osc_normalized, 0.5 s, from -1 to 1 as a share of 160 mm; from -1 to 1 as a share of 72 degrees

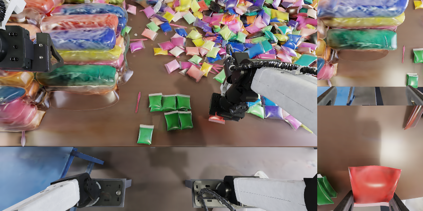R 250 -216 52, -2 0 -100, -27 -96 0, 47. L 273 264 309, 47 2 -88, 0 -100 -2, 94. Camera 53 -1 552, 43 0 -90, 0 -100 0

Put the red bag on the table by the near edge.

[-0.202, 0.091, -0.163, 0.001, -0.001, 0.096, 0.28, 0.000, 0.000, 0.000, 0.000, 0.000, 0.000, -1.00]
